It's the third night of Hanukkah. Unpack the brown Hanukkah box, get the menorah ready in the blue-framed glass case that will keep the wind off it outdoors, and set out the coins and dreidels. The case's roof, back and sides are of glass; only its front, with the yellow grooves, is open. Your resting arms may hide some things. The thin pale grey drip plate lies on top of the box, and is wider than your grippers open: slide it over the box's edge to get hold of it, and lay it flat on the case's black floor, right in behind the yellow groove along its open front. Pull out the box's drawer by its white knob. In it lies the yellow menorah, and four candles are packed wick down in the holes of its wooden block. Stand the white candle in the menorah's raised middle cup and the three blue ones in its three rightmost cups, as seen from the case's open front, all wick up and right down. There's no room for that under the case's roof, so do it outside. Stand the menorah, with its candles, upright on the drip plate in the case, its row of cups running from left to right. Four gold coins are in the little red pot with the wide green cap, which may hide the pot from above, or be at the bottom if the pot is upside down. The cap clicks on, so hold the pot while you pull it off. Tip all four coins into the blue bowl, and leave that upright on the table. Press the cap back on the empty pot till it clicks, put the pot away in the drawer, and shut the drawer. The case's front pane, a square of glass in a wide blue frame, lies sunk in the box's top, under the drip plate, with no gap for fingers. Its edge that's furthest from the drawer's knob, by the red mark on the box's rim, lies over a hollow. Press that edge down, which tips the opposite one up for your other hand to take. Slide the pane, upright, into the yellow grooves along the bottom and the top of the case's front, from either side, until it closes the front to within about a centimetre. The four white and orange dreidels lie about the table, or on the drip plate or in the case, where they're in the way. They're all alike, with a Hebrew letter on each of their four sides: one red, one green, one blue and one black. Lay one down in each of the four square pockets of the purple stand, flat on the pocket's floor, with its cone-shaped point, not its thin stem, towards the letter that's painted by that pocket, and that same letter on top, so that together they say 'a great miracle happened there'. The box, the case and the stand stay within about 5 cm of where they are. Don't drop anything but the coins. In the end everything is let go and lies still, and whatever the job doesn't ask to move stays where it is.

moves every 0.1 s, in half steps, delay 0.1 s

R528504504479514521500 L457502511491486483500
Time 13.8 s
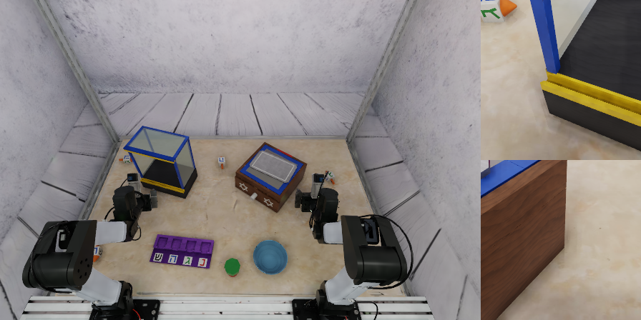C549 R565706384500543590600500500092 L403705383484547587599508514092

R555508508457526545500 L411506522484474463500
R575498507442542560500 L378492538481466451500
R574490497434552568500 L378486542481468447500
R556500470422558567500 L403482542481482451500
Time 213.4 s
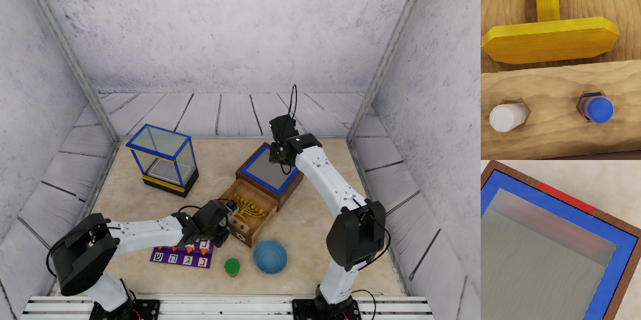C549 R538668395511579560598500481060 L486712347536584540574500432018

R481514491496466494474 L500496494498504502522
R465528480493432486474 L500496494498504502522
R448540469491404481486 L497488492498502502519
R440534466495390478500 L496476502
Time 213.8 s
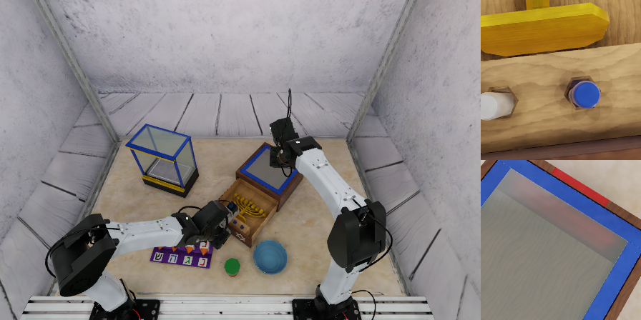C549 R535674391503582557600494503034 L485712344536586537571501429039

R432526468499382480500 L490446501502496496500
R430526468499378482500 L488422497504494496500
R430530467497376482500 L472398496507480488520
R429536463495374480500 L456388497511466483520
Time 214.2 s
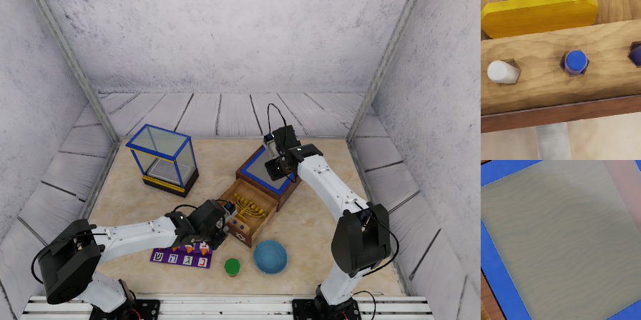C549 R527679387482585550583486554034 L483704342537585537570500429048

R429548457491374479500 L424388495512440473511
R431558452486374477500 L400394499514418469500
R432558448485374479500 L382402500514404465500
R432554440485374479500 L374408502514396463500
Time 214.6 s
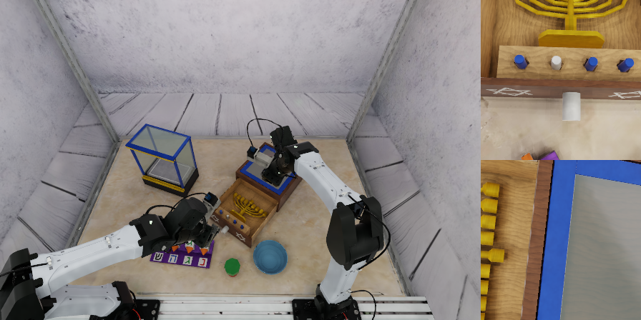C549 R520685383469590532539482590034 L472683338540574554585492448059

R430554434485372479500 L370408504514392463500
R431556430483372479500 L366408505515390461500
R437556428479374479500 L368404511517392461500
R443558426476376477500 L371398516521394461500
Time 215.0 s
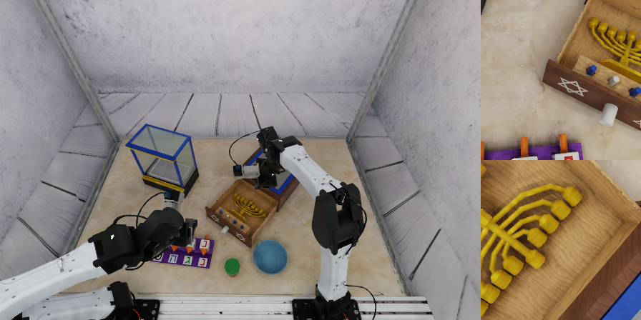C549 R511692379469594510479483596034 L455669335524565572597477488059

R449556421474376476500 L403444544518418471500
R454556417474376474500 L434490568513442483500
R477542429477410479500 L462510561507464491500
R500528442479446485500 L487504541507478491500
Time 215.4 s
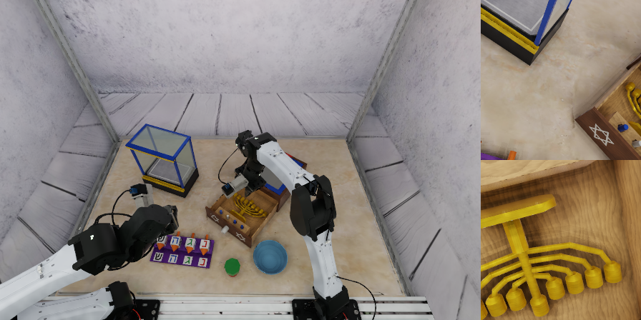C549 R500699373479597491429492570034 L442665341505559580593468518059

R519516455481474489500 L508488524509492491500
R518508467486486493500 L507490518508494493500
R514508471486492493500 L505494516506494496500
R512508473486494493500 L503496516504492496500
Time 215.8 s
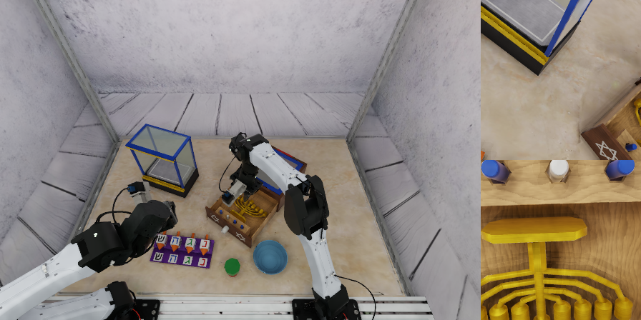C549 R501700371482598487423494563034 L443665342505558581593467518059

R512508473486496493500 L503496514504492496500
R512508475486496495500 L503496514504492496500
R510508475486498495500 L503496514504492496500
R510508475486498495500 L503496514504492496500
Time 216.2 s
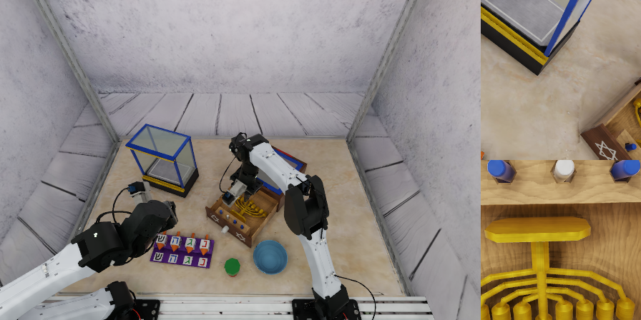C549 R501700371483598487422495562034 L443665342505558581593467518059

R510508475486498495500 L503496514504492496500
R510508475486498495500 L503496514504492496500
R510508475486498495500 L503496514504492496500
R510508475486498495500 L501494512506492496500
R510508475486498495500 L499494510506492496500
R509508477488498495500 L495494508504494498500
R505508484490498497500 L494494506504494498500
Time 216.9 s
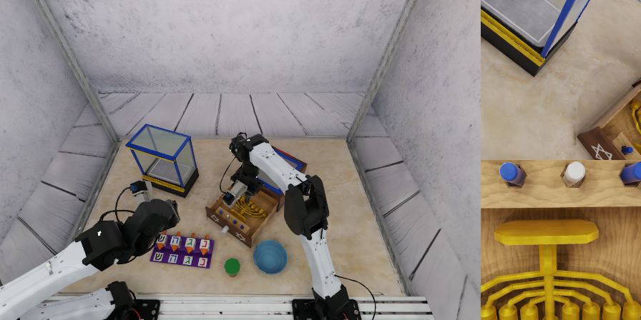C549 R502700369484597484422498562034 L444665343505558582592466518059

R501508490494498498500 L492496505504494498500
R500506494 L494496504
R498506494 L492496505
R498506496 L492496503
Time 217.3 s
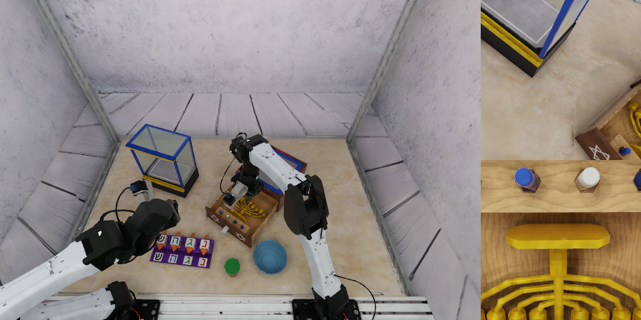C549 R502700368485597482421499562034 L444665343506557582592465518059

R500506496 L492498503
R500506496 L492498503
R500506496 L490498503
R498506494 L492498503
R493528488 L492498503
R491550483500498498500 L492498503
R489560485 L490498503
R483546491506500502500 L490498505
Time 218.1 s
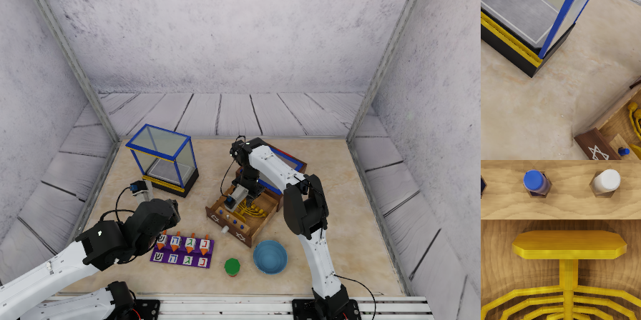C549 R504707365488597477421505561034 L444665343505557582592465519059

R476524504512500505500 L492498503
R480518505510502505500 L494496502
R482512505510502505500 L494496502
R484510503510502503500 L492496503
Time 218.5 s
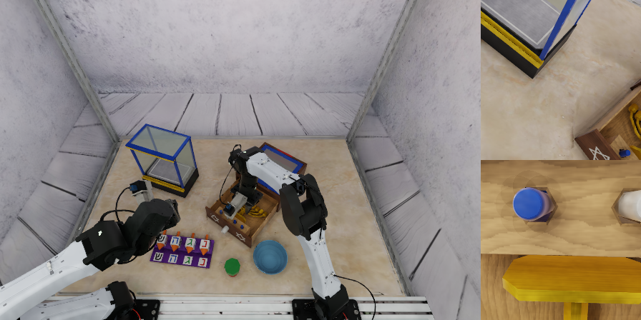C549 R502712365487597479420503561034 L444665343505557582592465519059

R486510499508502503500 L494498502
R486510499508502503500 L494498502
R486510501508502503500 L494498502
R486510501506502504500 L494498502
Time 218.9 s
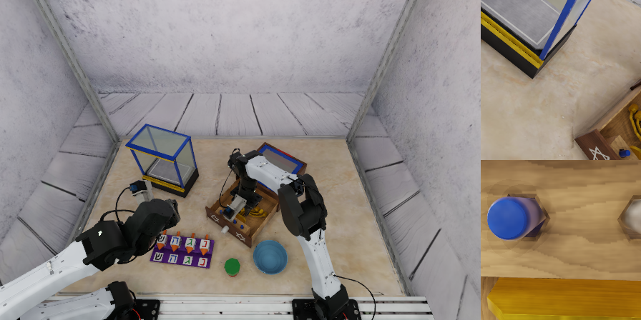C549 R502716364487597479420502560034 L444665343505557582592465519059

R486508499506502504500 L494498500
R486512497506502502500 L494498500
R488510497 L494498502
R490504501506502502500 L494498502
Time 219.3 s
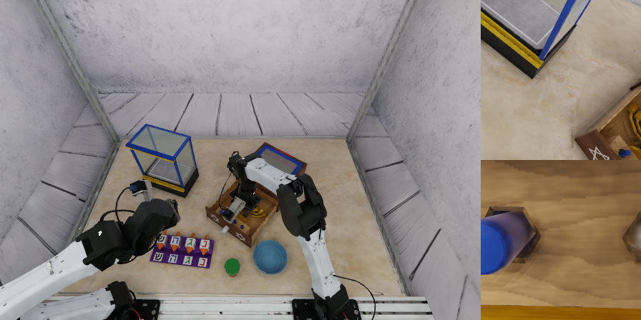C549 R501718364487597480420501560034 L444665343505557582592465519059

R492498503506504502500 L494498502
R494498500 L494498502
R494498500 L494498502
R496496500 L494498502
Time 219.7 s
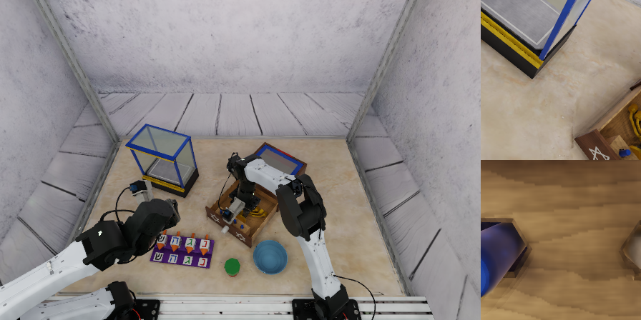C549 R500719364486597481420501560034 L444665343505557582592465519059

R496496500 L494498502
R496496500 L494498500
R496496500 L496498500
R496494500 L496498500
R496494500 L494498500
R496492502 L494498500
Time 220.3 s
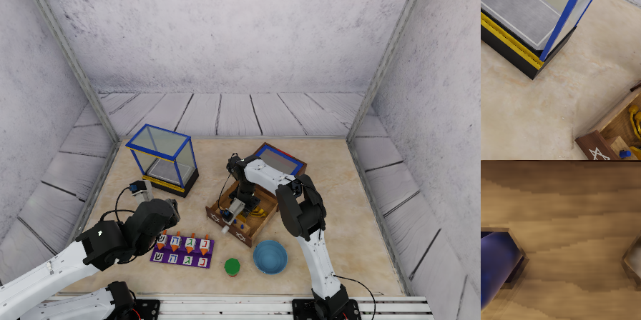C549 R500719364486597481421501561034 L444664344505557582592465519059

R496492502 L494498500
R498492502 L496498500
R496492502 L494498500
R496492502 L494498500
R498492502 L494498500
R496492502 L496498500
R498492502 L496498500
R496492502 L496498500
R498492502 L496500500
R498492502 L496498500
R498492502
R498492502
R498492502
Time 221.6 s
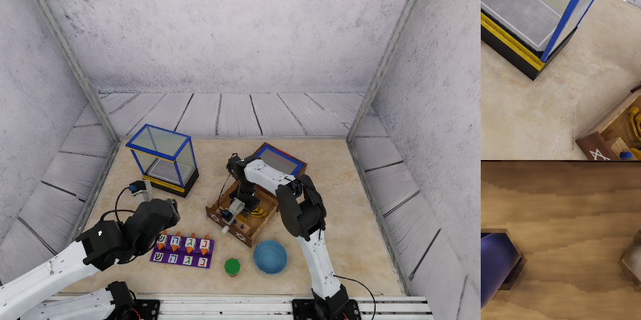C549 R500719364486597481421501561034 L444664344504556582591465520059

R498492502
R498492502
R498494500
R498494500
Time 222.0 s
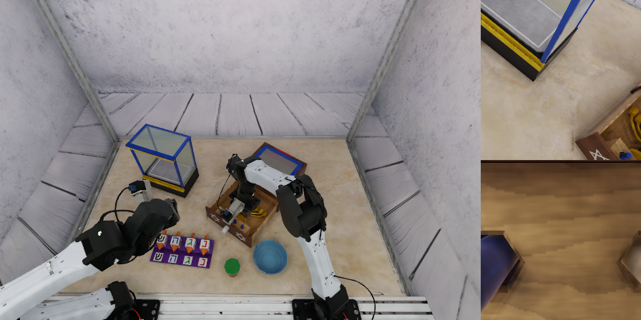C549 R500719364486597482421500562034 L443664344504556583591464520059

R498494500
R498494500
R498494500
R498494500500498502466
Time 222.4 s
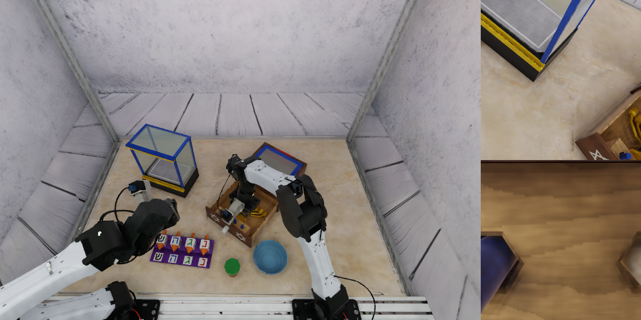C549 R500719364486598483421500562034 L443664344504556583591464520059

R498494500500498502466
R500496498498498500487
R498498498498498500488
R498498498498498500488
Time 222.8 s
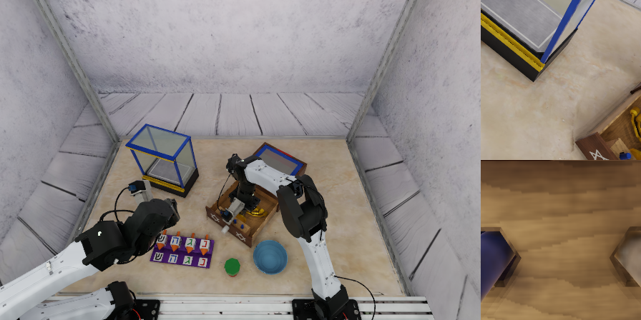C549 R500719364486598484421499562013 L443664344504556583591464520059

R498498496
R496496496
R496496496
R496496496
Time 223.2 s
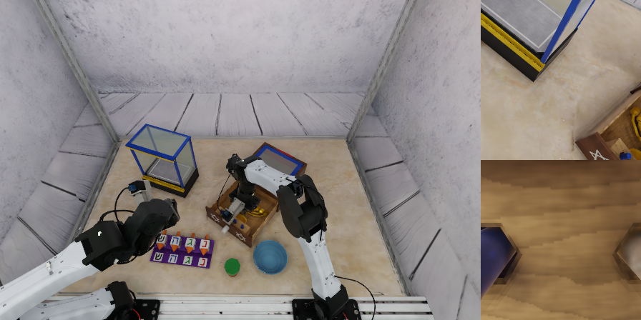C549 R500719364487598484421500562013 L443664344504556583591465520059

R496496496
R496496496
R496496496
R496496496
R496498496
R496498498
R496500498
hold
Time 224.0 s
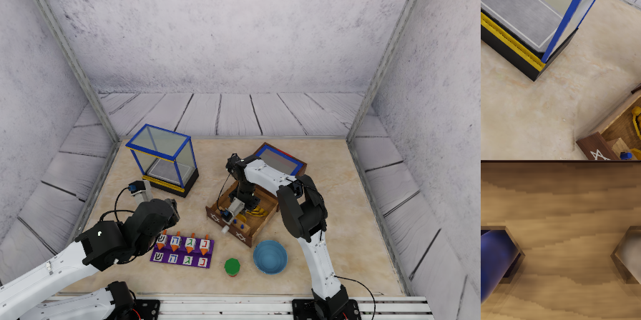C549 R500718364487598484421500562013 L443664344504556583591465520059

R496502498
R498504498
R498504498
R498504498
R498504498
R498504498
R498504498
R498504498
R498504498
R498504498
R498504498
R498504498
R498504498
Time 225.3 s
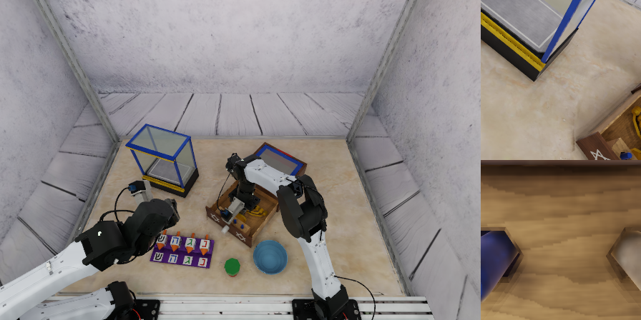C549 R500718364487598483421500561013 L443664344504556583591465520059

hold
hold
hold
R500484500
R500466500500500502490
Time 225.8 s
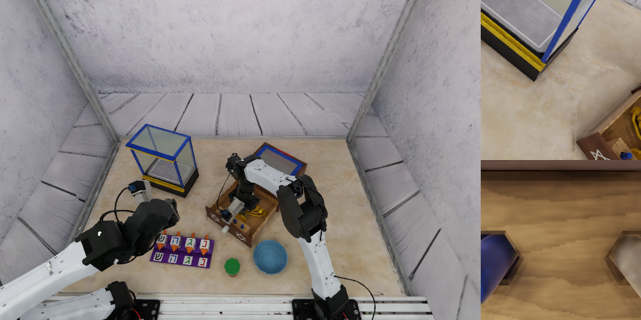C549 R500718364486598483421500561013 L443664344504556583591465520059

R500448500
R502440498502500502490
R506424496
R506412494
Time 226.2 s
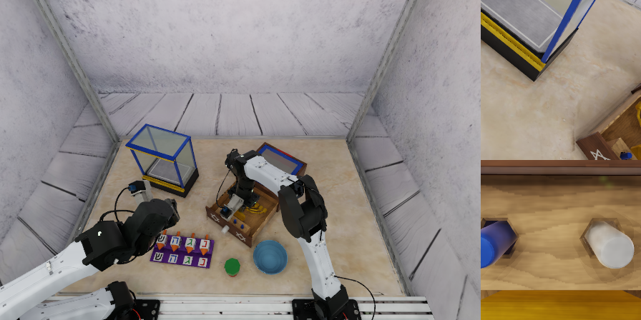C549 R499712365486597483421499561013 L443664344504556583591465520059

R506394494500504500490
R505384492500506500490
R491394493496530504490
R478414493490552507490
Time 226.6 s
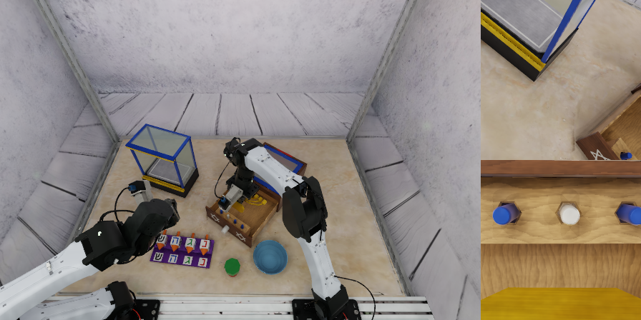C549 R497697367483598486422495563013 L443664344504556583591465520059

R462438496483576509490
R444452504479590513490
R435468510473600518490
R429478515467604520490
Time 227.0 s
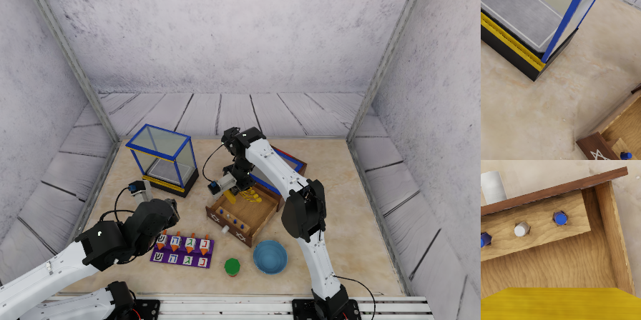C549 R491687367472595489450496586013 L443664344504556583591465520059

R423478521466606524490
R418474529468606528490
R414472530464604530490
R412470530460602533490
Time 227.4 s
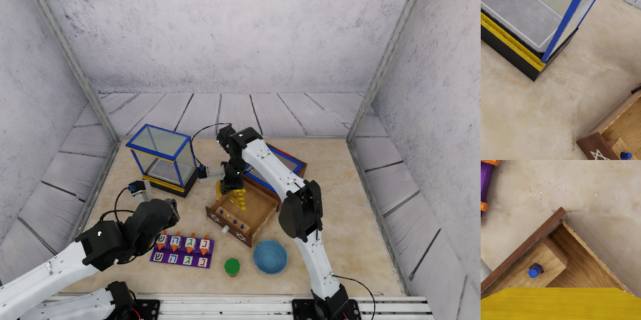C549 R482685368460591489497510599013 L443664344504556583591465520059

R410472530456598535490
R410476530452596537490
R412482528446592540490
R413482526442590540490
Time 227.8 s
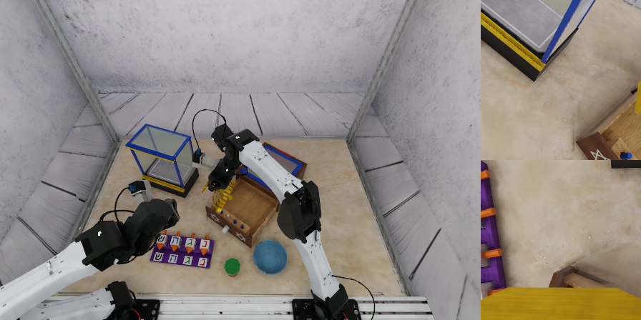C549 R471684369447584491539534586013 L443664344504556583591465520059

R413470524443586542490
R411454526443582544490
R413446520441578546490
R415438518437574546490
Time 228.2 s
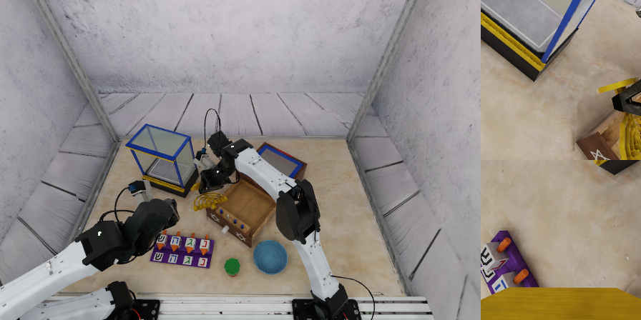C549 R461688370435576489564561547013 L443664344504556583591465520059

R419436515435568546490
R421426513433564546490
R424424509431560547490
R428426503427554545490
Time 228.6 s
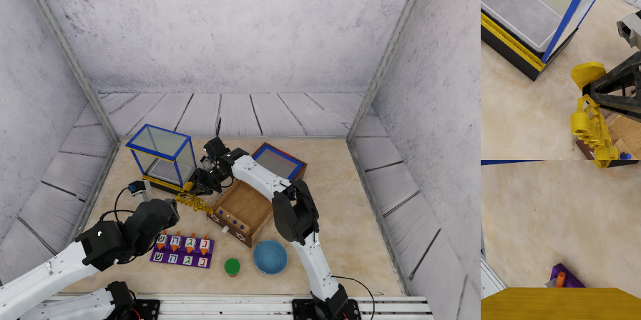C549 R453691370424564487565576496013 L443664344504556583591465520059

R432422496425548543490
R434416496423544543490
R448414503450532539490
R464416508476518534490
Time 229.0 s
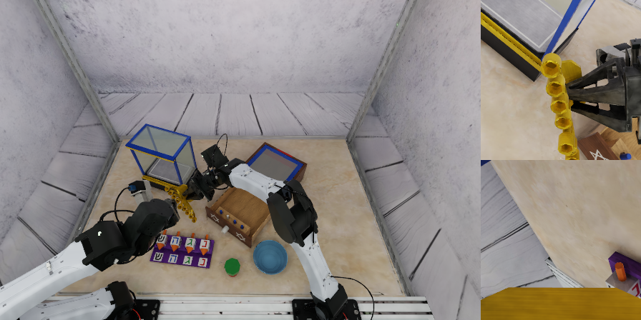C549 R446692367416551483552569449013 L443664344504556583591465520059

R475416514498510528490
R481418515510504525490
R487424513514502523490
R489428511517502521490
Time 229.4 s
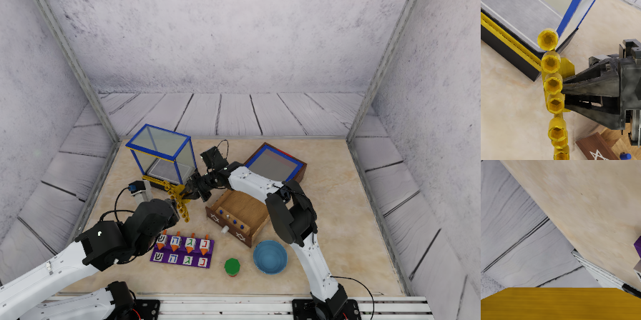C549 R444690367414547483548566442013 L443664344504556583591465520059

R489428513517502521490
R489430513519502521490
R489430513519500521490
R489430511519500521490
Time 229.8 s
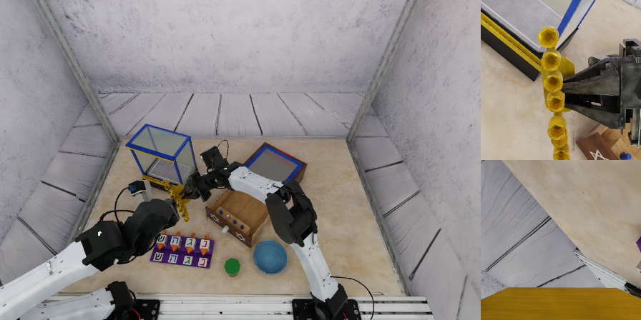C549 R444690367413547483547566441013 L443664344504556583591465520059

R489430511519500519490
R491430511519500519490
R489430511519500519490
R491430511519500519490
R491430511519500519490
R491430511519500519490
R489430511519500519490
R489430511519500519490
R489432511519500519490
R491434511519500519490
R491434511519500519490
R491434511517500519490
R491436511517500519490
R491438511517500517490
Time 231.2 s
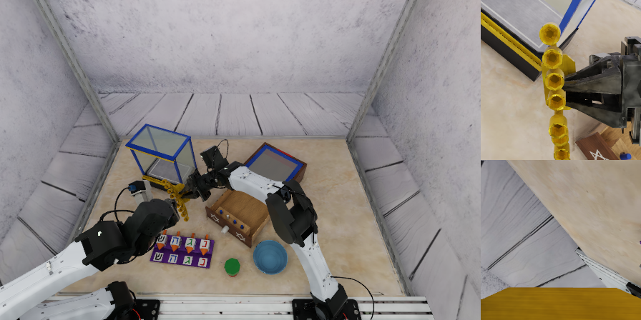C549 R444689368413546483547567442013 L443664344504556583591465520059

R491438511517500517490
R491438511517500517490
R491440511517500517490
R491440511517500517490
R491440511517500517490
R491440511517500517490
R491438511517500517490
R493442509515500517490
R494470506509500509490
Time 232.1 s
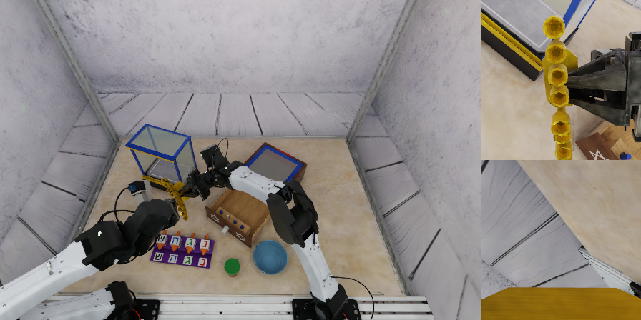C549 R443685368412544485545570444013 L443664344504556583591465520059

R498500502502500502490
R498512502
R498510502
R498510504
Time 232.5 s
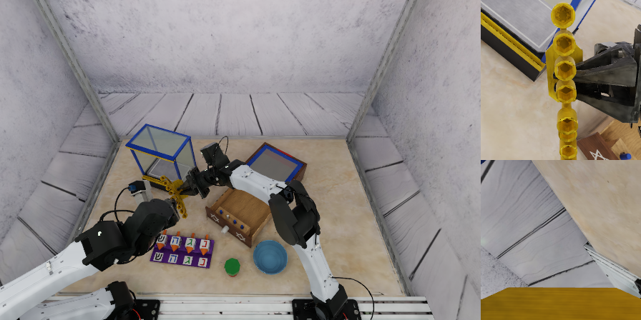C549 R443684368411543485544571445013 L443664344504556583591465520059

R498510504
R498510504
R496508504
R496508504
R498510504
R496508504
R496508504
R496508504
R496508504
R496508504
R496508504
R496508504
R496508504
R498508504
R496508504
R496508504
R498508504
R498508504
R496508504
R498508504
R498508504
R498508504
R496494506504502504490
R495480508509502509490
R495480508507502508490
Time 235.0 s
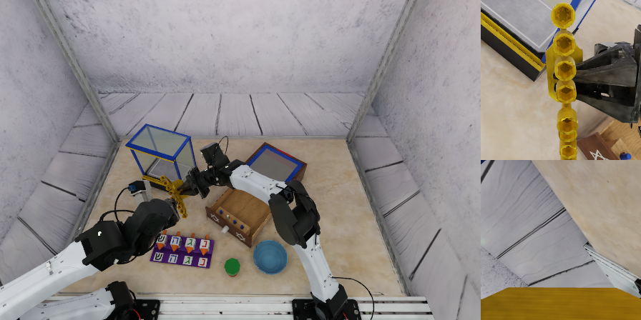C549 R443683368411542485543572445013 L443664344504556583591465520059

R496484506504502506490
R498484504
R498486502
R500486502
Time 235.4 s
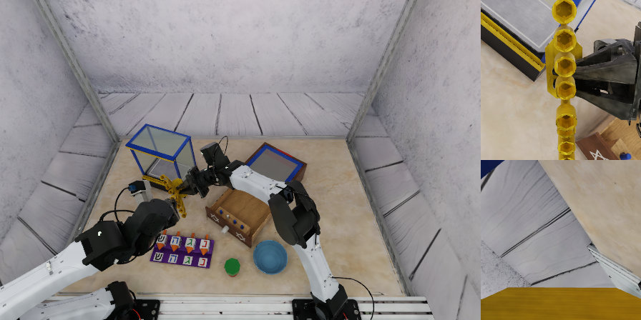C549 R442683369410541486542573446013 L443664344504556583591465520059

R500488502
R500488502
R500488502
R500488502
R500488502
R500488502
R500488502
R500490502
R500490500
R500490500
R500490502
R502490500
R500490500
R502490500
R502490500
R502490500
R502490500
R502490500
R500490500
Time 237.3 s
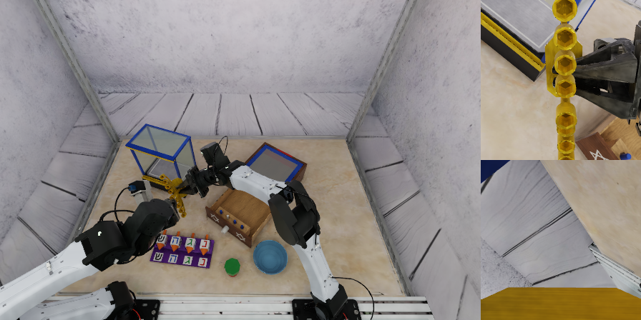C549 R442683369410541486542573446013 L443664344504556583591465520059

R500488500
R500486502
R500488500
R500488502
R500488500
R500488500
R500488500
R500488502
R500488500
R500488500
R500488500
R500488500
R500488500
R500490500
R500494502
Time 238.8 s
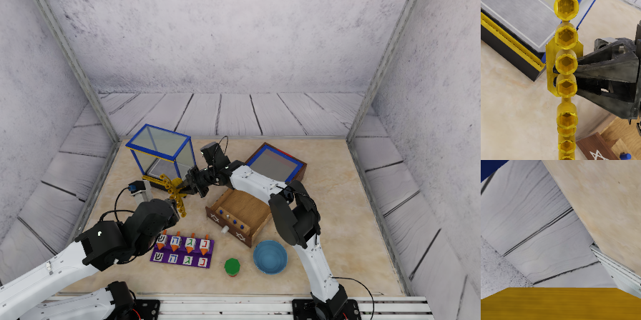C549 R442682369410541486541574446013 L443664344504556583591465520059

hold
hold
hold
L503506520
L507512540
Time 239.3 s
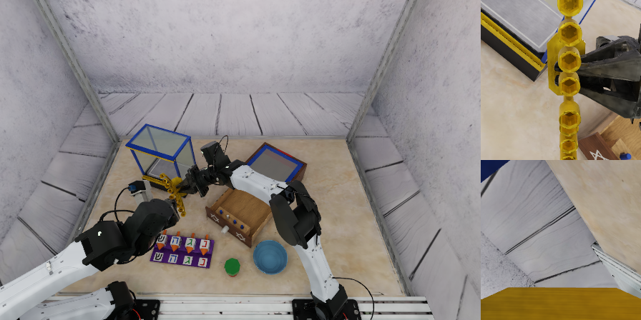C549 R442681369409540487541574447013 L443664344504556583591464520059

L509518546
L515522539498506502500
L518526529496510502500
L514526523496508502500
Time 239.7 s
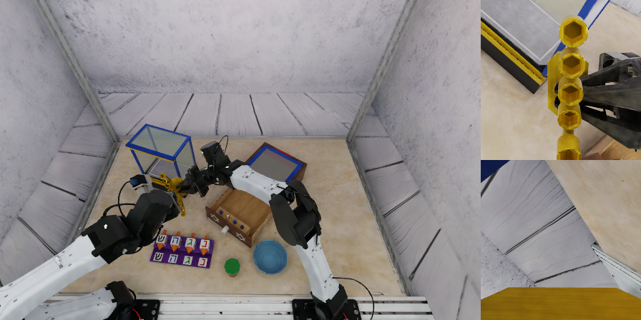C549 R442681369409540487541574447013 L443665350502556583590464523059

L511524521498508502500
L511528521498508502500
L509532521498506504500
L510530523498506502500
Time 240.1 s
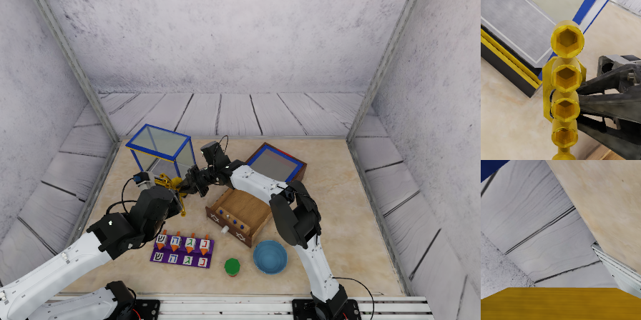C549 R442681369409540487541574447013 L443667354502556583590464522059

L512528523498506502500
L510528523498506502500
L509524515498506502500
L509520509498506502500
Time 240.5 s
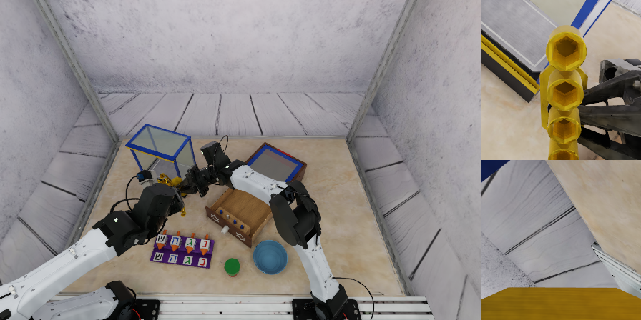C549 R442681369409540487541574447013 L444669357502556583591464522059

L508516503498506502500
L506516504498506502500
L504518502498506502500
L504518502498504504500
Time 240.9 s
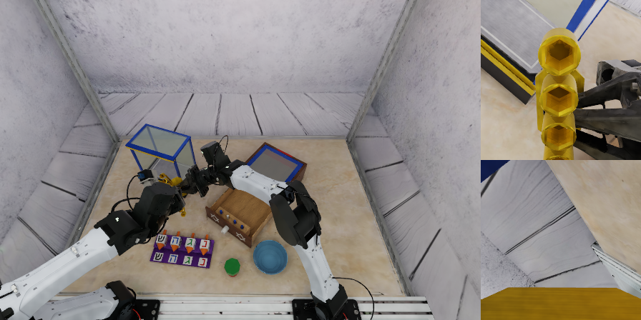C549 R442681369409540487541574447013 L444669357503556583590463521059

L504518500498504504500
L504516500
L502516500
L502516500
L502516500
L502516500
L502516500
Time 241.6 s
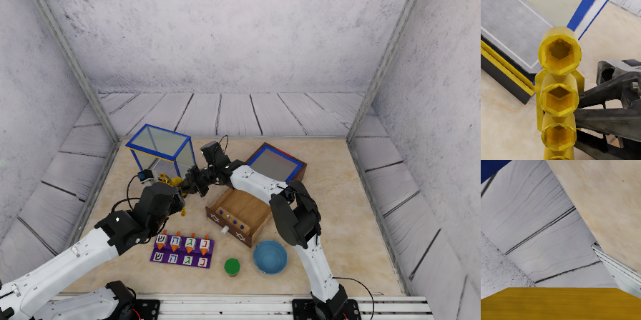C549 R442681369409540487541574447013 L444670357503556583591463521059

L502514500
L504508502
L504504502
L504502502
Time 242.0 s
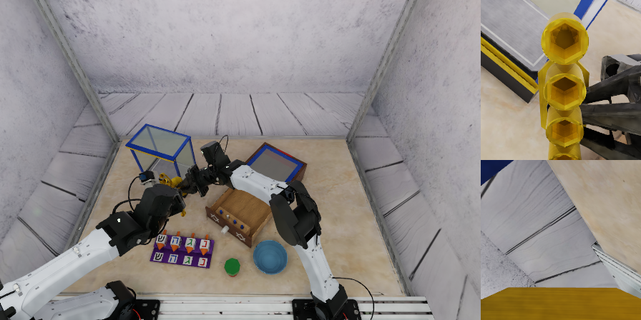C549 R442681369409540487541574447013 L444671357503556583591465521059

L504504500
L502504500
L502504500
L502504500
L502504500
L502504500
L502504500
L502504500
L502504500498502500460
L502504500498502500460
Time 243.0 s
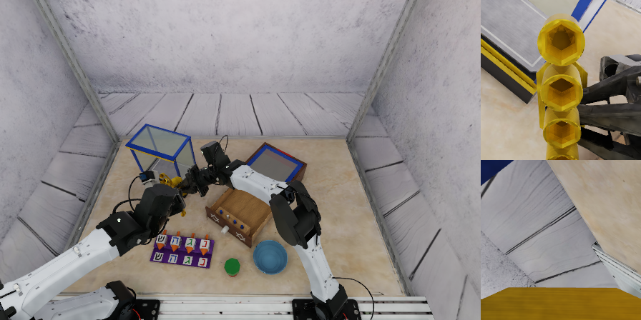C549 R442681369409540487541574447013 L444671357503556583591465520042

L502504500498500500460
L500502500498500500480
L502502500498500498486
L502502500498500498486
